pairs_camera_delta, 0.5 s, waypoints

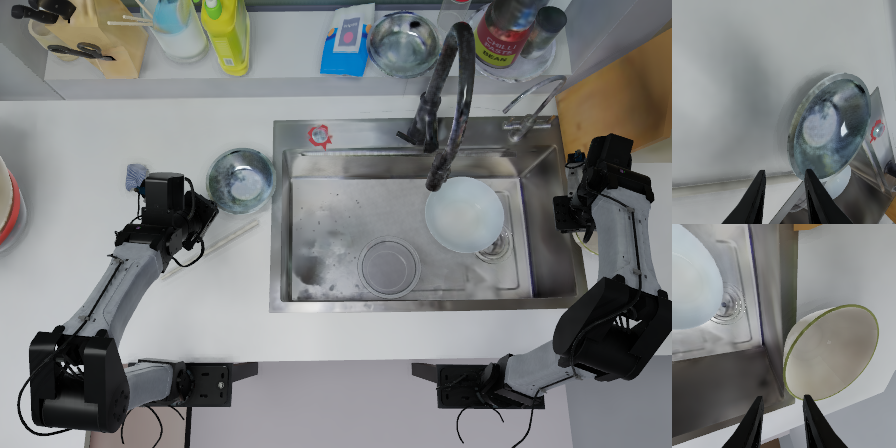R 478 -2 963, 30 25 92, 96 -7 -29, 34. L -263 -25 999, 17 -22 96, 57 -77 -28, 34. Camera 1239, 0 -25 -97

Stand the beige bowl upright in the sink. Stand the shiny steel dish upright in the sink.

R: position x=+15 y=+10 z=+47 rotation rx=+0.1 ry=+0.1 rz=+0.1 | L: position x=+17 y=-18 z=+46 rotation rx=+0.5 ry=+0.4 rz=-0.2
